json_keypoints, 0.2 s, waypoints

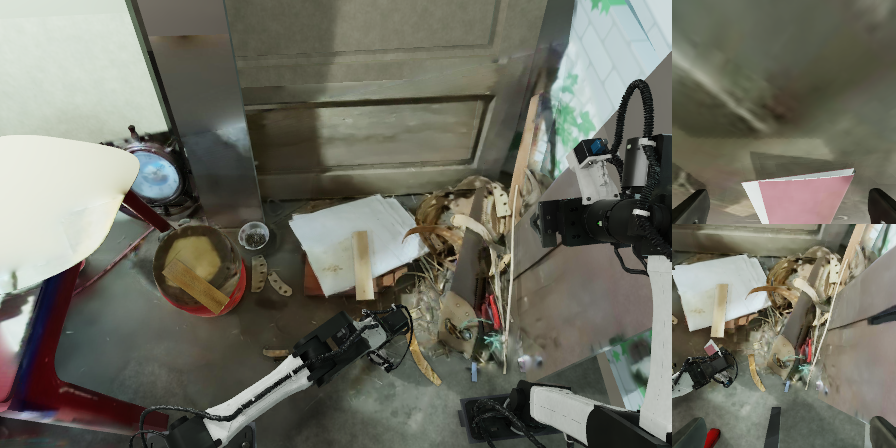R 276 -352 693, 47 0 -88, 1 -100 0, 94. L 249 -41 14, 21 15 -96, -58 81 0, 92. Camera 14 31 1307, 43 -3 -90, -10 -99 -2
{"right": {"points": [220.0, -352.1, 799.0, 275.4, -294.8, 692.7, 276.5, -408.8, 692.9]}, "left": {"points": [222.8, -58.9, 130.1, 216.0, 4.9, 14.2, 281.2, -86.5, 14.4]}}

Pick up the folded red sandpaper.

{"right": {"points": [219.9, -352.0, 799.1, 275.3, -294.7, 692.8, 276.4, -408.6, 693.0]}, "left": {"points": [221.2, -55.1, 127.1, 224.9, -7.0, 11.7, 266.6, -64.5, 10.9]}}
